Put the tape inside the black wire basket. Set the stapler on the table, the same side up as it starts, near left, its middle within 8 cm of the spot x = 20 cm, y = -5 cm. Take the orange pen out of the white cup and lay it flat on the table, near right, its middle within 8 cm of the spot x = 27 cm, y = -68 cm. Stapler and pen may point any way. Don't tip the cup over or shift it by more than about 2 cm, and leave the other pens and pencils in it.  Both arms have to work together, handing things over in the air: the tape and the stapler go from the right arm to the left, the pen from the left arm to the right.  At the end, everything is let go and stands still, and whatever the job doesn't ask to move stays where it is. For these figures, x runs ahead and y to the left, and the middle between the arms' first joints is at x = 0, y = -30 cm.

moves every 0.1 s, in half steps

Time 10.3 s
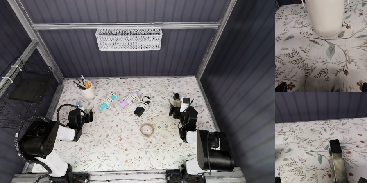C551 R558695382494527596599510504094 L401714383487547587599513508094

R467500481487502501500
R431500463472504502500
R394502438456504500490
R386510425442508498490
R398536416429514493482
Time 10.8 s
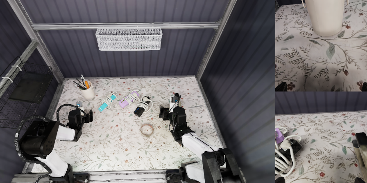C551 R536690375486541590599512509082 L401714383487547587599513508094

R407560406417516485486
R416570398414518480480
R419568393416518476486
R421562391417518475480
R422554389420516474486
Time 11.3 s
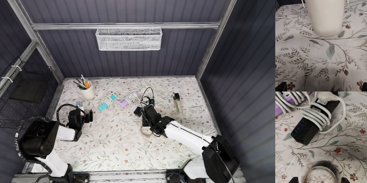C551 R507698359489579561599508507049 L401714383487547587599513508094

R437550406430516477485
R451548418439514478491
R483552441457512484495
R503548465472510487500
R517532480484508491500
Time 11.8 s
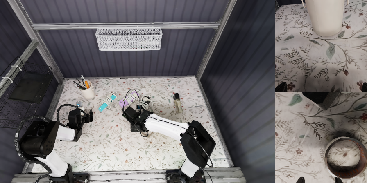C551 R496706349498593537600501503037 L401714383487547587599513508094

R514518488490506493500
R514510491492504494500
R514508491494504495500
R514508491495502494500
R514508491495502494500
R514508491495502494500
R516508492495502494500
R516508492495502494500
R516508492495502494500
R514508491495502494500
R514508491495502494500
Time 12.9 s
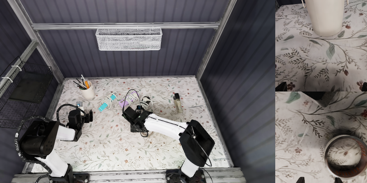C551 R496707348498593536600501502037 L401714383487547587599513508094

R513508492495502494500
R513506492495502494500
R512506494495502494500
R512506494496502495500
R511506495496502495500
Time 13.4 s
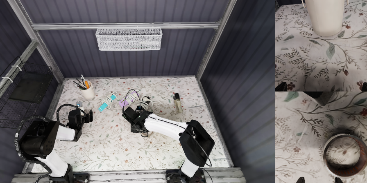C551 R496707348499594535600500502037 L401714383487547587599513508094

R511506495
R511506495
R511506495
R511506495
R511506495
R511506495
R511506495
R510506497
R507504497
R504502498
hold
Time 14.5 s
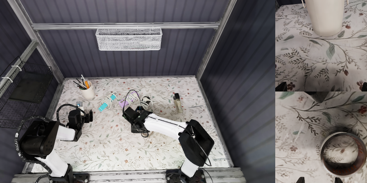C551 R497708347501594534600499501037 L401714383487547587599513508094

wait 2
R502510504
R503522507
R503544512
R504562518
R500566520
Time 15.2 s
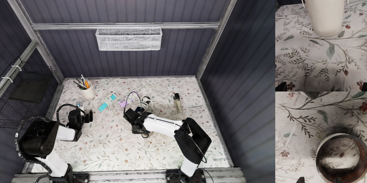C551 R499715348504595532600497499037 L401714383487547587599513508094

R495560524502496504500
R490546525505496506500
R487538525505496506500
R486528519505494506500
R488520513504494505500
